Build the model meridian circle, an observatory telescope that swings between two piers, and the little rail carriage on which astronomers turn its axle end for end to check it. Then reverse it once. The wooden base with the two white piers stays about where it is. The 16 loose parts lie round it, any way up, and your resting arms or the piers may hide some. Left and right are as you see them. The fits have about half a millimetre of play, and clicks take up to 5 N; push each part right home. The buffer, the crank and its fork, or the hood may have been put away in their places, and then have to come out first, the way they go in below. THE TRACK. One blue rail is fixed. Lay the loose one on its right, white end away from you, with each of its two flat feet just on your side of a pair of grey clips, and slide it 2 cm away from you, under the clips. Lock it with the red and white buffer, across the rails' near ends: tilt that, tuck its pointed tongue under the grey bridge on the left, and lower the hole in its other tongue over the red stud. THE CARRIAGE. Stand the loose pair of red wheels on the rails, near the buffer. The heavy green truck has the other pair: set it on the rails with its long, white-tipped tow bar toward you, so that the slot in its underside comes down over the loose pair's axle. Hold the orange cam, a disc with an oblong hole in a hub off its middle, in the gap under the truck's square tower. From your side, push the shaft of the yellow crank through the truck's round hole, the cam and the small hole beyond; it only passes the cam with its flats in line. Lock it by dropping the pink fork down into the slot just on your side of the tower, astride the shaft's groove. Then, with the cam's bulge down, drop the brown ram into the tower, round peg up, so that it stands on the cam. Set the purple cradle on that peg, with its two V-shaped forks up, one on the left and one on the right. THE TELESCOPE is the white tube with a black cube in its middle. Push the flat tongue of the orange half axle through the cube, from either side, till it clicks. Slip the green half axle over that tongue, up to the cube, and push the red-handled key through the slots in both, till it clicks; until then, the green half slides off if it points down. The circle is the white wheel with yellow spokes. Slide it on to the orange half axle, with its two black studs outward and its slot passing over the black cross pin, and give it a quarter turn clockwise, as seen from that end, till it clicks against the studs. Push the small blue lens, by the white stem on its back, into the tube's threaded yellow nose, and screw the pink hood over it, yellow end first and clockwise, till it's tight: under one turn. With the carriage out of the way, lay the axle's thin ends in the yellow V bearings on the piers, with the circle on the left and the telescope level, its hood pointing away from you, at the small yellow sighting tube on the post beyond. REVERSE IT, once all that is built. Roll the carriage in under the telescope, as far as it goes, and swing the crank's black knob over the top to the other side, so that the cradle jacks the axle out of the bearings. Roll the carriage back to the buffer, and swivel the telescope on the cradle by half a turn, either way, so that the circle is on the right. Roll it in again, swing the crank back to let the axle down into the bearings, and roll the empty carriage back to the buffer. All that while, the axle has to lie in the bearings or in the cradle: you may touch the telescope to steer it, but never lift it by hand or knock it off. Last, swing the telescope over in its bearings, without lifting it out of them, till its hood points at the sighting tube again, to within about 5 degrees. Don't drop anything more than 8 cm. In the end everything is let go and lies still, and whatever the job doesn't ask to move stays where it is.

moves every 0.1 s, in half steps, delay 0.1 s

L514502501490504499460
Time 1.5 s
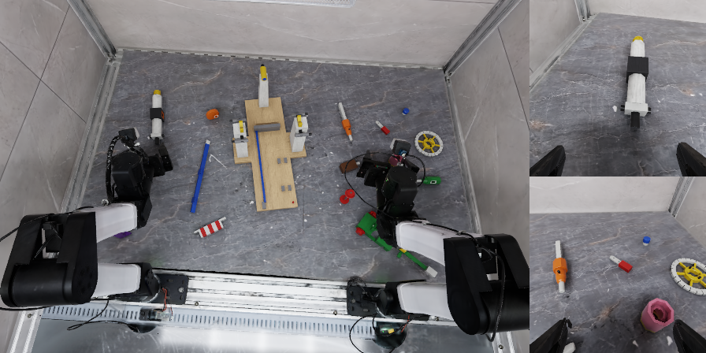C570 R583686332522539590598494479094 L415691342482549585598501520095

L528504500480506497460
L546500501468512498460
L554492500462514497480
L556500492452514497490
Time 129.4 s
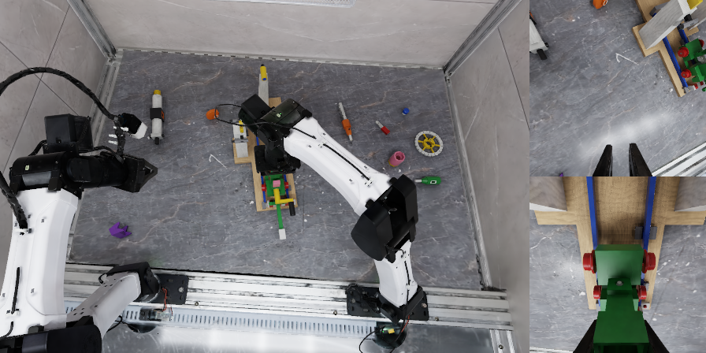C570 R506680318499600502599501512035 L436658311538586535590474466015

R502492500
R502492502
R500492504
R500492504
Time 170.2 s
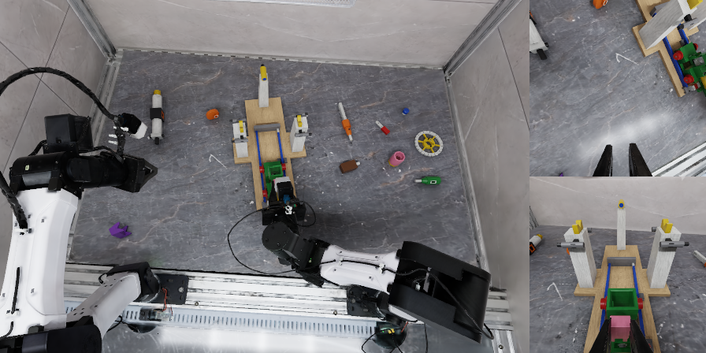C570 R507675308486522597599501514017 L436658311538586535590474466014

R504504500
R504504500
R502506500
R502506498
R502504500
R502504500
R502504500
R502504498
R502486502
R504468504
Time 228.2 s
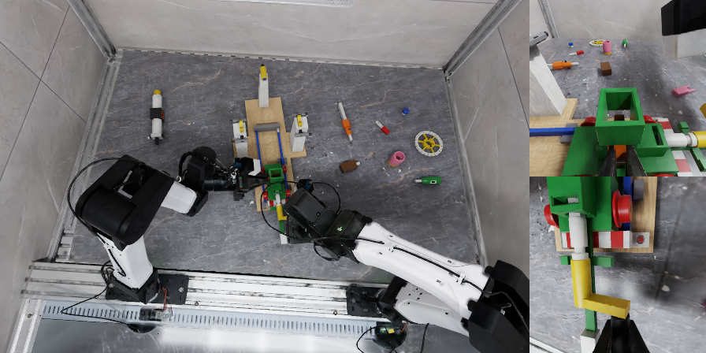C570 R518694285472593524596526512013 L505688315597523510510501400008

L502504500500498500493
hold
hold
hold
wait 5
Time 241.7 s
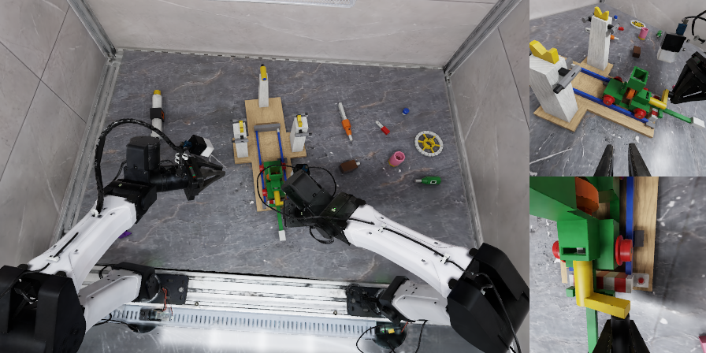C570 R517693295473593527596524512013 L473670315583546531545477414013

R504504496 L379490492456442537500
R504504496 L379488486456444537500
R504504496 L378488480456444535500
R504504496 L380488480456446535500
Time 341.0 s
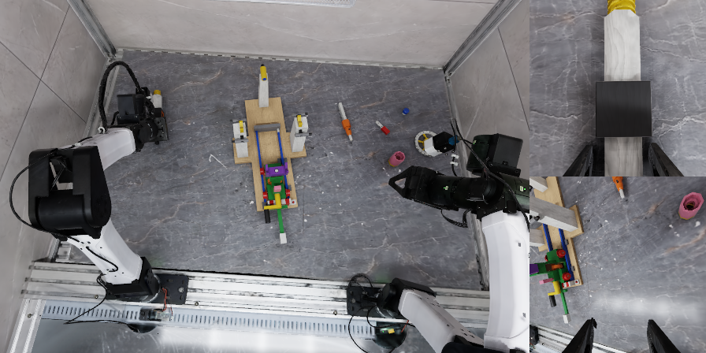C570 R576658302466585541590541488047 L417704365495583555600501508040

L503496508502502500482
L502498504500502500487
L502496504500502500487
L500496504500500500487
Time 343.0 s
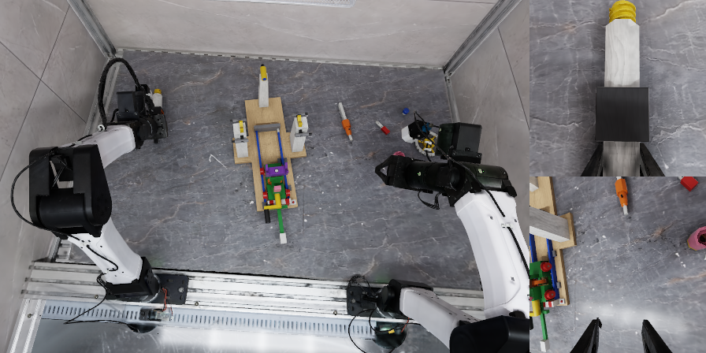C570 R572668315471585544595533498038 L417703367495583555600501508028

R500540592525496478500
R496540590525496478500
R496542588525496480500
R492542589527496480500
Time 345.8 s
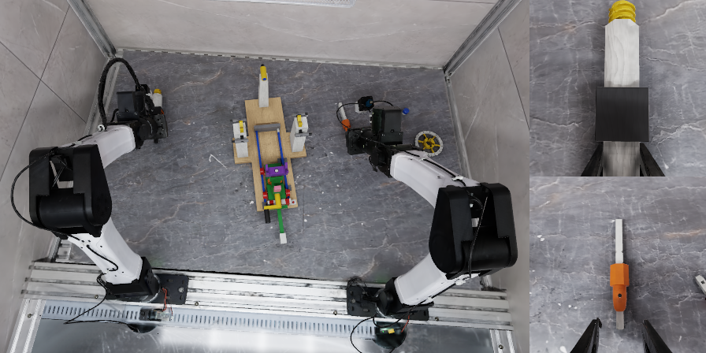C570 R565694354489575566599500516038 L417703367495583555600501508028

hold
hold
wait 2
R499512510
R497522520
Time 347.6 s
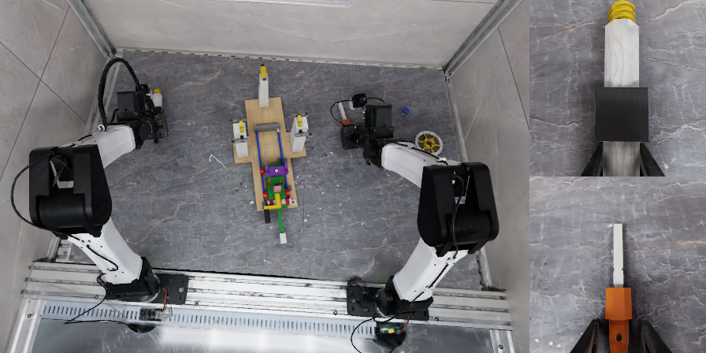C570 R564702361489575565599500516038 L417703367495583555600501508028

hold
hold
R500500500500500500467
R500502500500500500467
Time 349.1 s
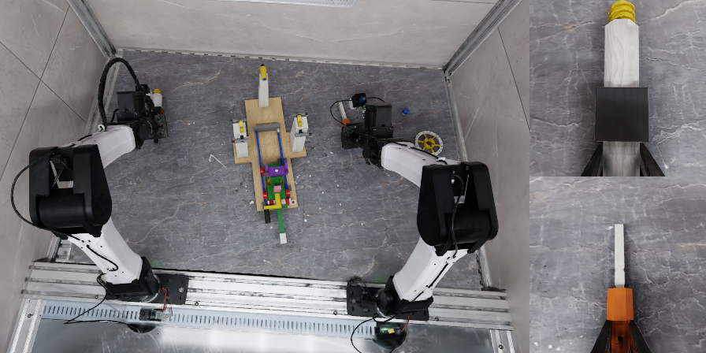C570 R564702362489575565599500516015 L417703367495583555600501508028

R496456498
R487440493504500500490
R479424491508500501490
R471404486512502503490 L500490498
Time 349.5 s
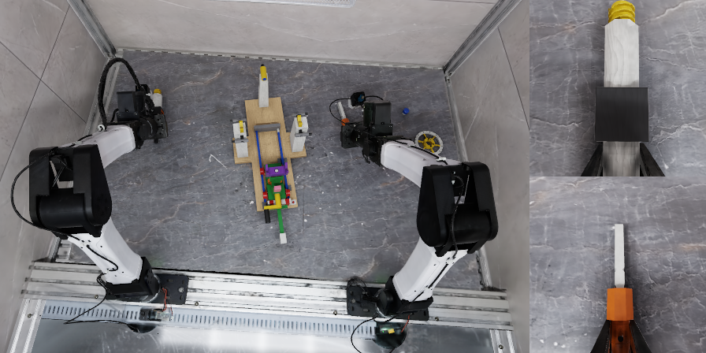C570 R563700361489576564599500517015 L417703367495583556600501508028

R465392484514504505490 L500480498
R464392476512504505490 L502468498
R464398470512506505490 L504456498500500498490
R480426475508506503490 L504462498
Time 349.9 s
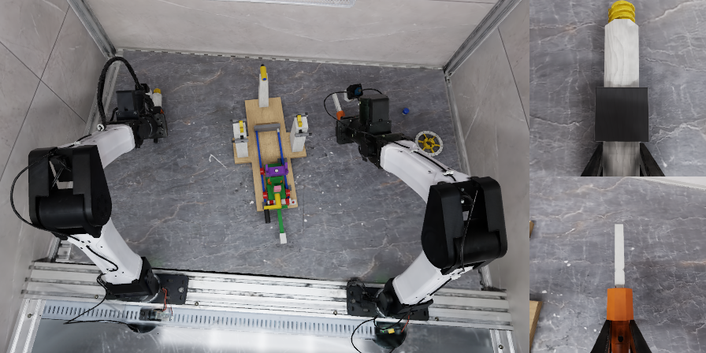C570 R556687360487571569598500519015 L417702367495583555600501508028

R482428471508506503490 L514470495497500492490
R482428467508506505490 L523482488495500484490
R486438471506506504490 L523490486493500484490
R476430466511506507490 L531486484492500478490
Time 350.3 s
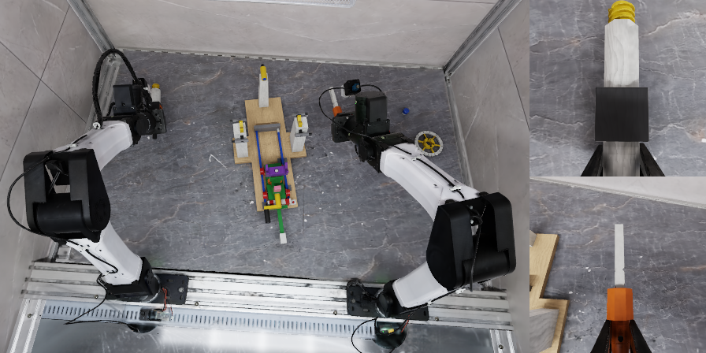C570 R551678357486568572598501519015 L418697367496583555600499509028

R471432462511506507490 L539478485492498474490
R482446467508506505490 L535478488494498476490
R473444464511506509490 L541474485492498474490
R471446462511508511490 L545474481490498471490
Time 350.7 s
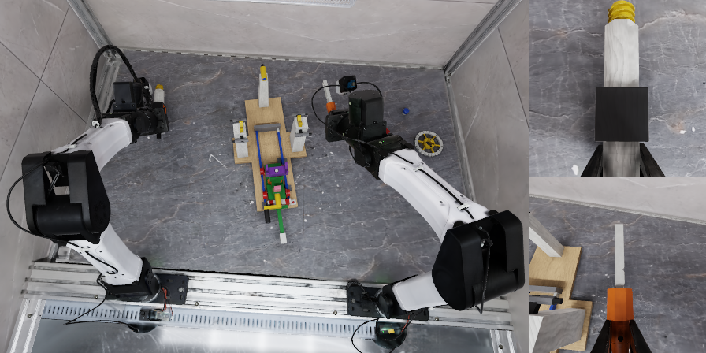C570 R544668354483563576598503519015 L422696366503585553599491510028

R480458467509508509490 L537480481490498475490
R470448466511506511490 L541476479490498471490
R469444464515508513490 L544474475488498469490
R480454469513508511490 L539478477490498473490
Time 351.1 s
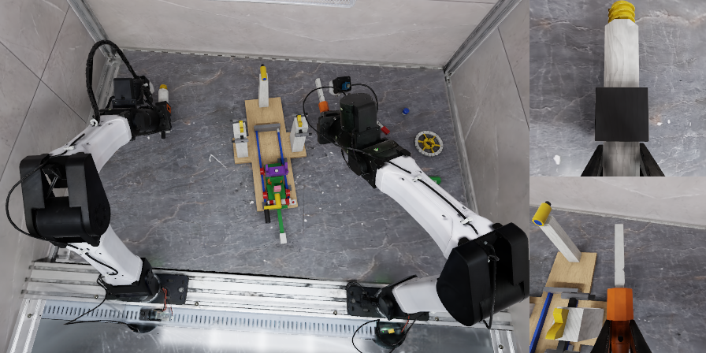C570 R537663350481559578598506519015 L426693365511586550597481513028

R470446466515506515490 L542474477488498471490
R466438468517508519490 L546472473486498469490
R478448475517508515490 L538476475488498475490
R468442470519506519490 L544472471488498473490
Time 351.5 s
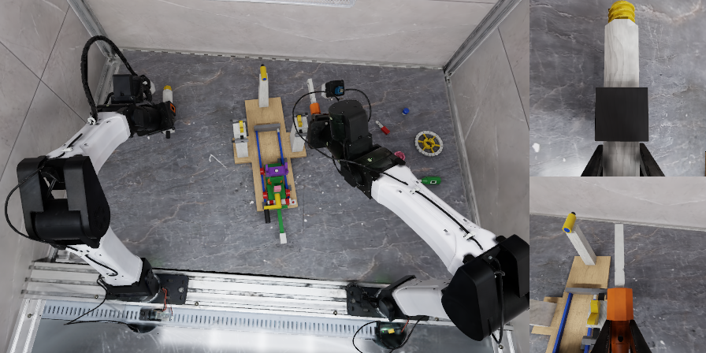C570 R530658346478555581597510520015 L430691364519586547594471516028

R466440468520508523490 L546470467486498469490
R476448476517508521490 L538474473486498473490
R466442470520506525490 L542470471486498471490
R466438468520508529490 L546468467484498469490
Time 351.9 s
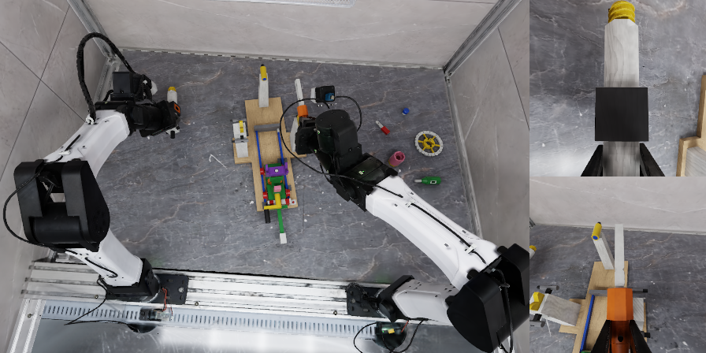C570 R522653341473548583596516521015 L435687361527586544590462519028

R480448475518508523490 L540474469484498473490
R470442468518506527490 L542468467484498471490
R468438466520508531490 L544464465482498469490
R482446473516508527490 L538472465484498473490
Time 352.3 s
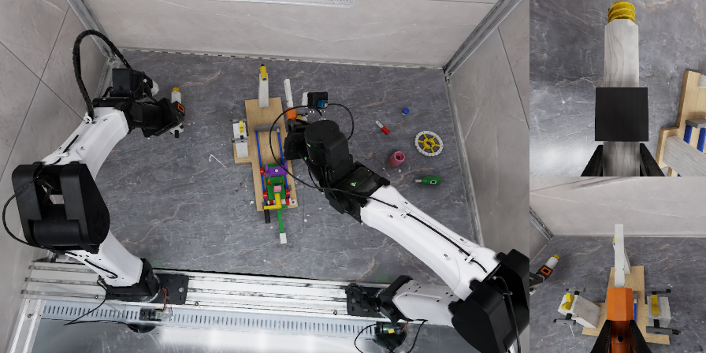C570 R514649337469541586594524523015 L439684359534585540586454524028

R472444466516506531490 L542466463482498471490
R473440464516506533490 L545464459480498469490
R467438454517506539490 L549458456476496466490
R458436447517504541490 L553452452475496464490
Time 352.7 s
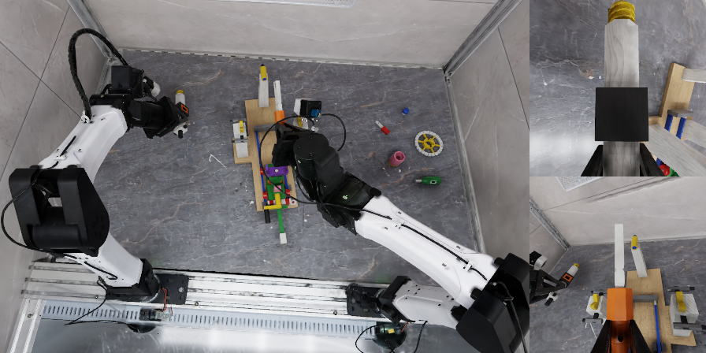C570 R506645331464534587591533525015 L443681356542584536580448529028

R464436448517504543490 L553450450473496462490
R471438452515506545490 L552450446471496462490
R475442452513506545490 L552450444469496462490
R475444452511504547490 L552450442467496462490
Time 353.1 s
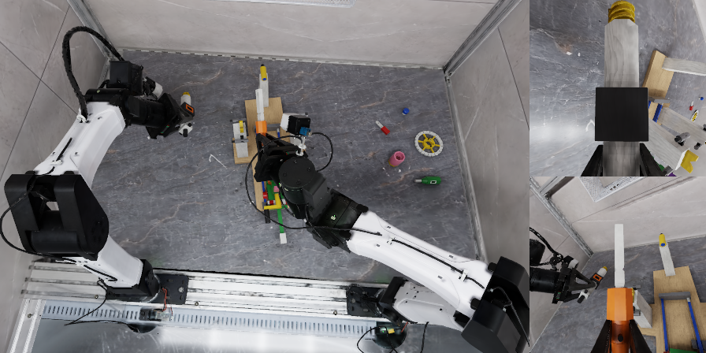C570 R496641322457523587584545529015 L448674353551580531572440536028

R475448452509504547490 L550448442467496462490
R475454452507502548490 L548446440465496462490
R475460452505502546490 L548444440465496462490
R475472454503502546490 L548442439465496462490
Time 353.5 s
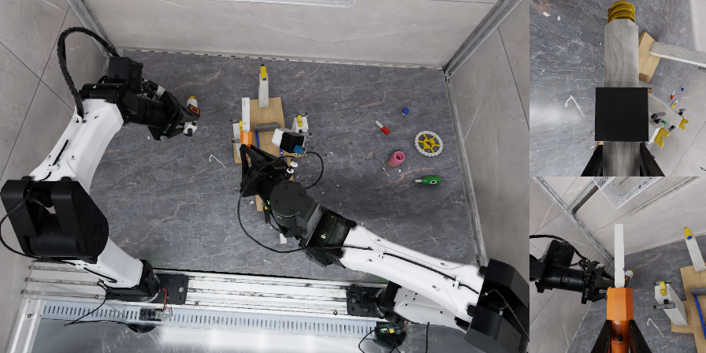C570 R488636313451512587573560533015 L454668348560576524562436545028

R473484456501502544490 L548442437463496462490
R473494456499500542490 L546440437463496462490
R473502454497500540490 L544438439461496463490
R471506454497500542490 L542438437461496463490
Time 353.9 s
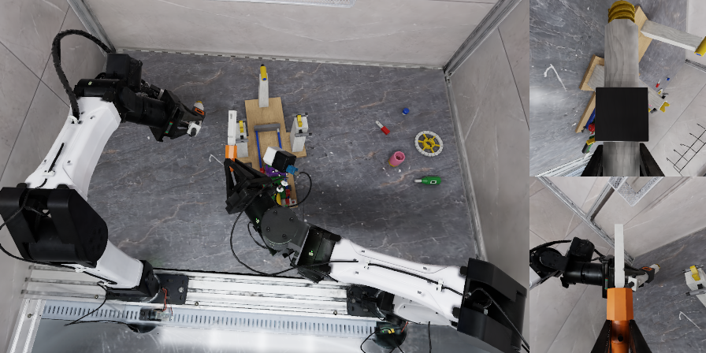C570 R481635305447503585560572535015 L458661343569570518553435555028

R469518454495500542490 L542438437459496463490
R469532456495498540490 L542436435459496463490
R473540456495498540490 L540434435459496463490
R477540458495498540490 L538432435457496463490
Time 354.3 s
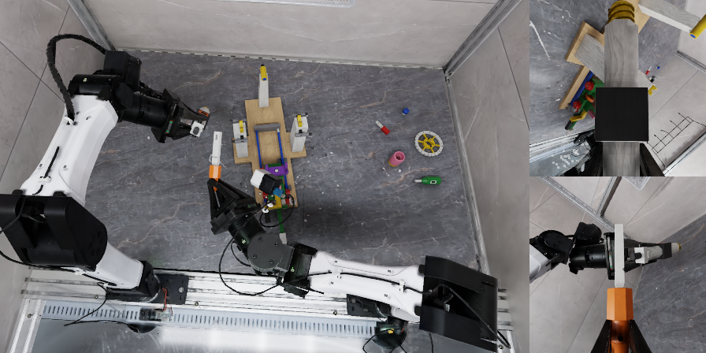C570 R472642296444497583547582534015 L463654338576564512543437564028

R485534461495498538490 L536430435457496463490
R493526464493498539490 L536430437455496463490
R503512480494500534490 L536430435455496463490
R507506489496500530490 L534430437453496463490
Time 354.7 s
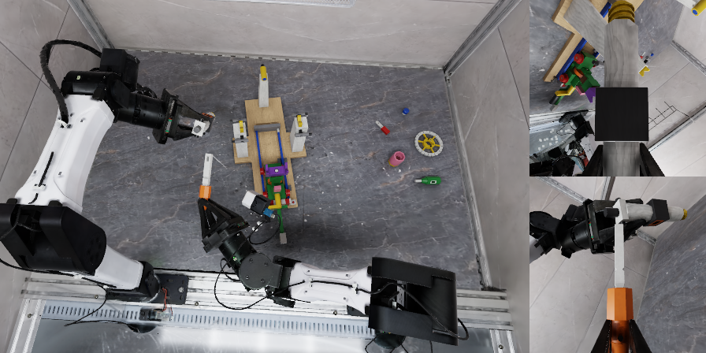C570 R467650289442492581534588533015 L466647333582556507534441573028

R515496507497502520490 L532430438453498465490
R519492517499502512490 L528434442455498465490
R519490519499502508490 L524442448460498469490
R517492519 L521450450462498471490
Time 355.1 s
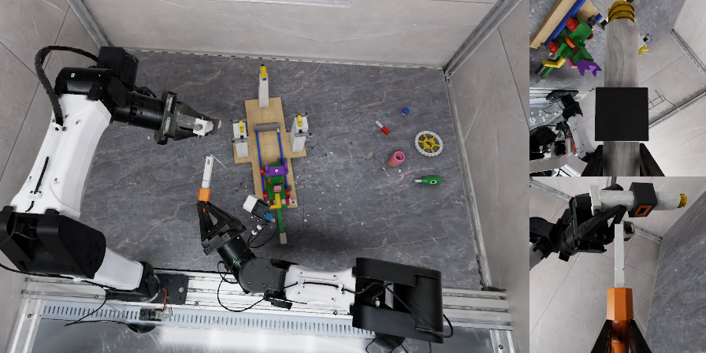C570 R467651288443488581525592531015 L469640327587549502527448581028

R515492519 L519454455464498472490
R515492517 L519458459466500474490
R513490513 L517462463470500476490
R511490507 L517470463468500476490
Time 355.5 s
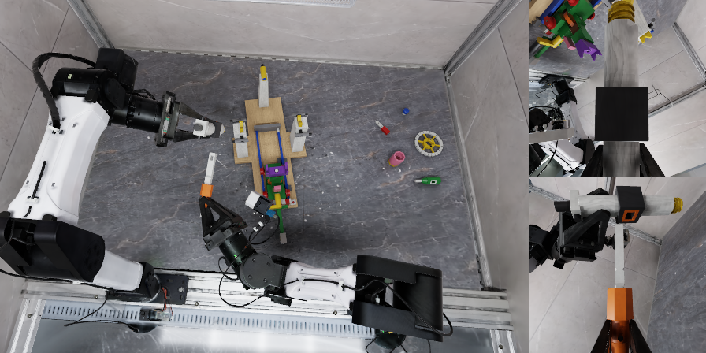C570 R467651291445488582524592530015 L471636324590544499524453585028

R510492505 L515478463468498474490
R510492505 L514482465470500476490
R510492505 L514488465468500476490
R510492505 L514492467468500476490
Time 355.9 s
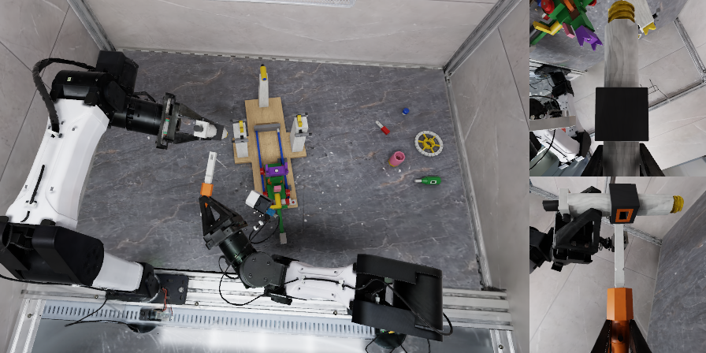C570 R467651291444487582524592530015 L472634322592540498521456588028

R510490503 L514494469470500478490
R508488501 L512490473475500480490
R504490500 L511486479479500481490
R502496500 L509486479479500483490
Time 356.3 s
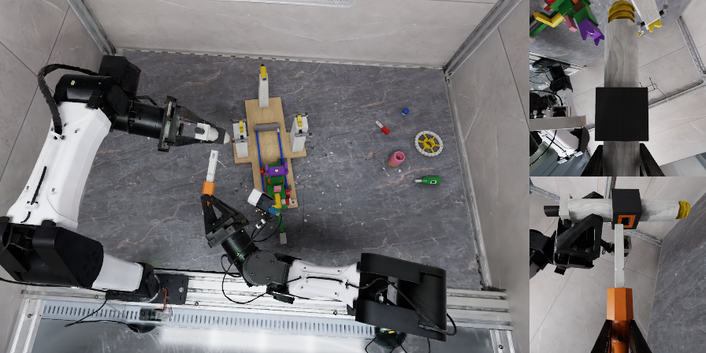C570 R469650292444487582523592531015 L473635321592538497520460590028

L509488479479502483490
L508488477479502483490
L507490479481502485490
L505492486485500489490
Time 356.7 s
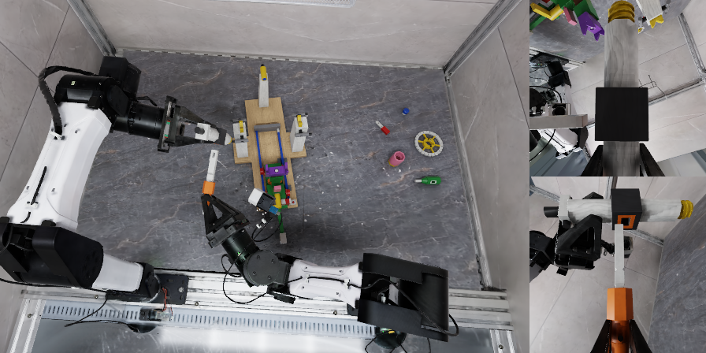C570 R469649292444487582523592531015 L473634319594535495519463591028

L503492492491500491490
L502494496496500494490
hold
hold
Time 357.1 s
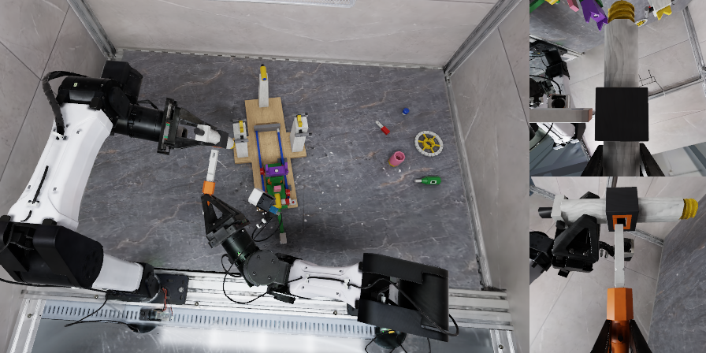C570 R469649292444487582523592531015 L474634318595530493517466593028

hold
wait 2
R500502504500502494490
R503502510499504492490
R503500508499504492490
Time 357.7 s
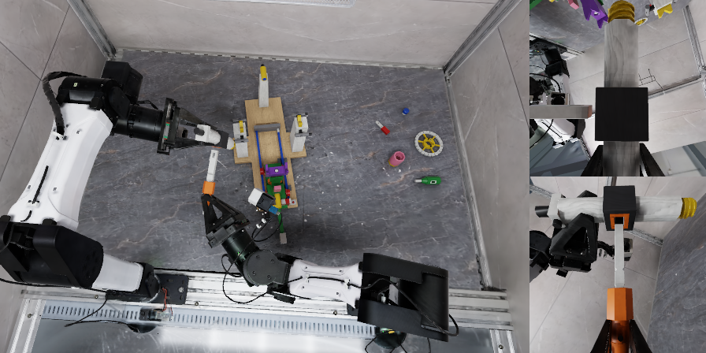C570 R469650292444488582524592531015 L474633318595530493517467593028

R502494506
R500492502
R500490502
R500490502
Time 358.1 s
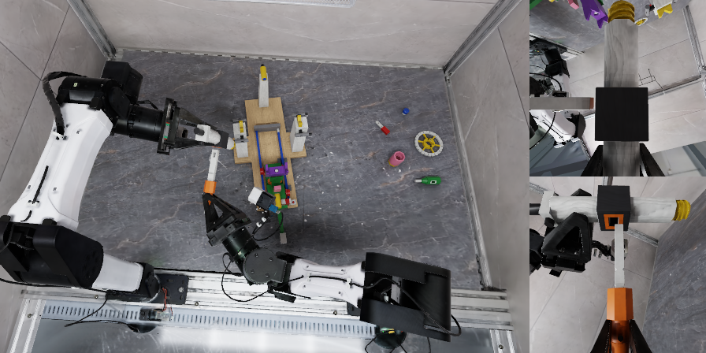C570 R469651292444490582527591530015 L474633318595530493517467593028

R500488502
R500488502
R500488502
R500490502
R500492502
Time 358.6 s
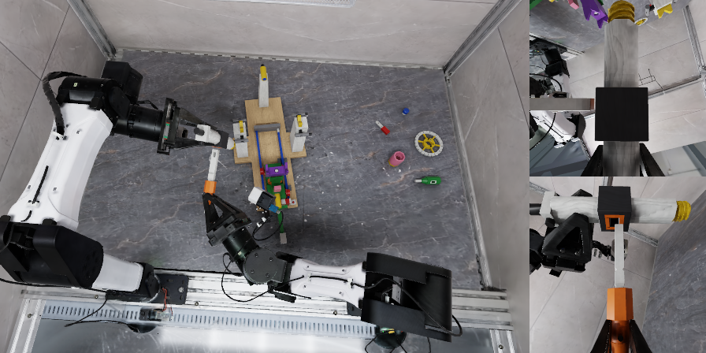C570 R469651293444490582528591530015 L474633318595530493517467593028

R500492502
R500494500
R500496500
hold
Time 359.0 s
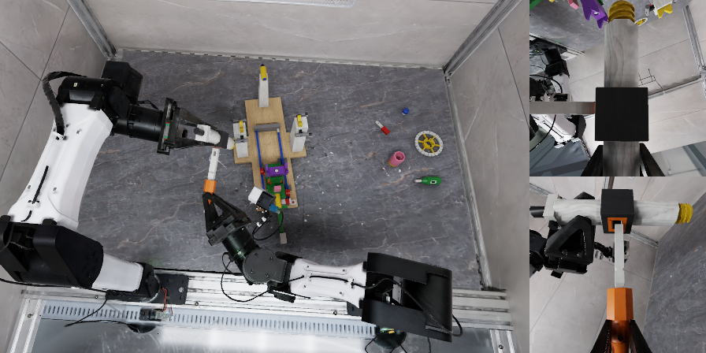C570 R469650293445490583528591530015 L474633318595530493517467593028

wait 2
R498498500
R496500498500498502490
R496500498
R498500498
hold
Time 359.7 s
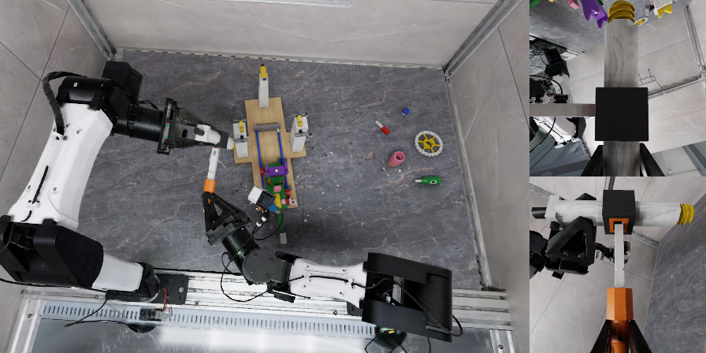C570 R469650293445489583527591530015 L474633318595530493517467593028

hold
R498500502
R498498506
R501498508
R499496510
R499494512
R501492516
